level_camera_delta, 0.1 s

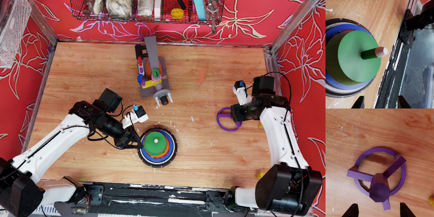R 302 778 296, -6 96 26, 98 0 22, 48. L -91 733 165, 70 65 -30, 32 -66 -68, 36. Camera 890, -1 93 38, 100 1 0

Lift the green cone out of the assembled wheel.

R500500500500500500499 L511494508533514498501
